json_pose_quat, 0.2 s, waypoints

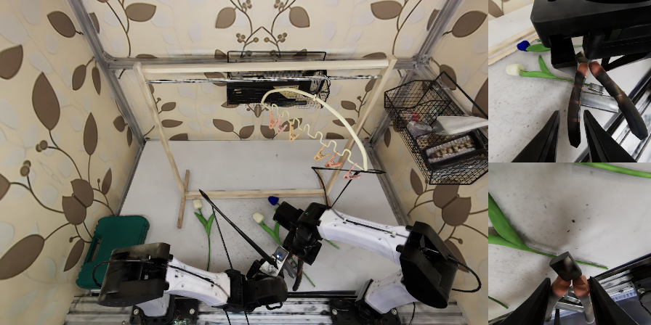R 158 -117 71, -2 0 -100, -55 -83 1, 54. L 116 -38 73, 61 -48 -63, -64 -77 -3, 36. Camera -125 53 892, 64 1 -77, 0 -100 -1
{"right": {"position": [0.158, -0.117, 0.071], "rotation": [0.004, 0.957, -0.289, -0.007], "gripper": 0.054}, "left": {"position": [0.116, -0.038, 0.073], "rotation": [0.135, 0.846, -0.312, 0.410], "gripper": 0.036}}

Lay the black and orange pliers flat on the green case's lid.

{"right": {"rotation": [0.005, 0.957, -0.289, -0.007], "gripper": 0.030}, "left": {"position": [0.115, -0.041, 0.070], "rotation": [0.144, 0.844, -0.321, 0.405], "gripper": 0.037}}
